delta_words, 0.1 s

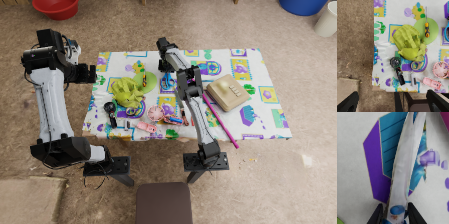R 7 870 745, 3 95 31, 100 -1 -6, 35. L -326 573 453, -1 88 47, 100 -1 4, 95. Camera 885, 1 88 47, 100 -1 0

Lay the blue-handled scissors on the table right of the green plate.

R right 1 down 2 away 1 tipaway 0 open 15 L right 0
